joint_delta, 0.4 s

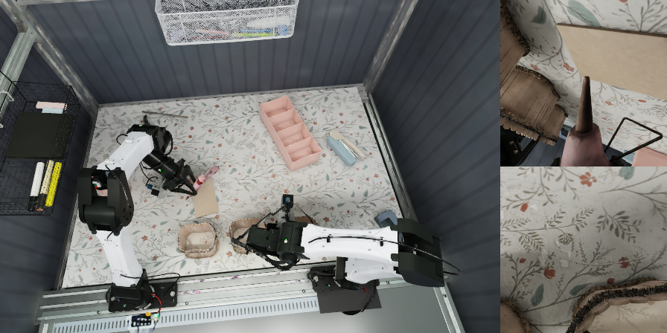R joints 73 75 45 -56 33 82, 150 -134 84, 54 -11 -84, -18 -98 1, 7. L joints -9 121 92 -84 41 -95, 298 138 93, -40 -60 -69, 90 -10 -43, 30. Camera -83 -29 936, 47 -2 -88, -9 -100 -2

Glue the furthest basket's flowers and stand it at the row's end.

R501508489513513494493 L544530447518622335470
